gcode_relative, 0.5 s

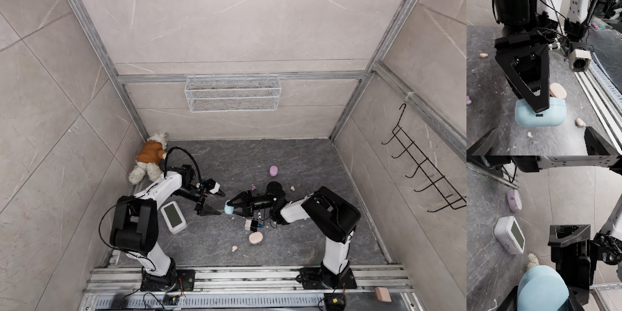R 232 61 151, -15 99 -1, 17 3 99, 42. L 240 105 167, -24 -90 -37, -97 20 12, 81. Camera -92 46 875, 63 0 -77, -1 -100 -1

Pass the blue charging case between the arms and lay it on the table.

T1 G91 G1 X0.8 Y-0.7 Z0.1 A0.1 B0.1 C0.0 S31.7
T2 G91 G1 X0.0 Y0.0 Z0.0 A0.0 B0.0 C0.0 S82.0
